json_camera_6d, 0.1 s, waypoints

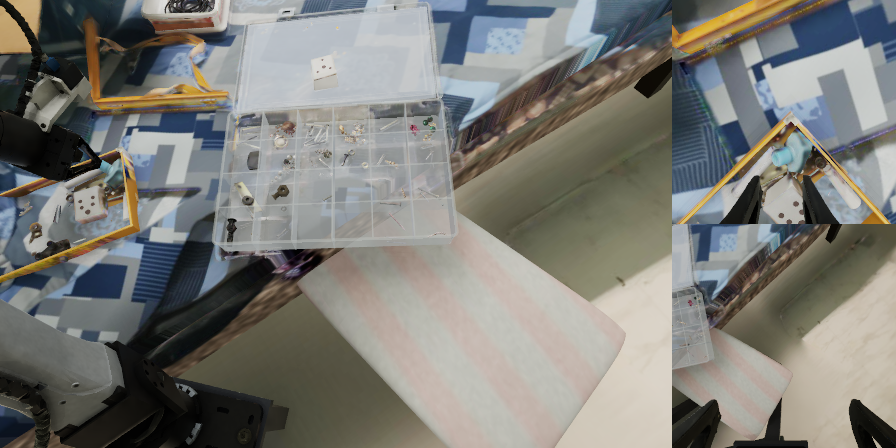R 330 -71 251, 18 -8 98, 97 16 -17, 93. L -360 -93 622, 22 6 97, 92 33 -23, 32. Camera 559, -10 -40 -91
{"right": {"position": [0.330, -0.071, 0.251], "rotation": [0.141, -0.985, -0.103, 0.973, 0.157, -0.169], "gripper": 0.093}, "left": {"position": [-0.360, -0.093, 0.622], "rotation": [0.336, -0.942, -0.013, 0.916, 0.330, -0.228], "gripper": 0.032}}

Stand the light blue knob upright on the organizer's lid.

{"right": {"position": [0.329, -0.071, 0.251], "rotation": [0.140, -0.985, -0.103, 0.973, 0.156, -0.169], "gripper": 0.093}, "left": {"position": [-0.352, -0.095, 0.622], "rotation": [0.384, -0.923, -0.037, 0.882, 0.378, -0.282], "gripper": 0.031}}
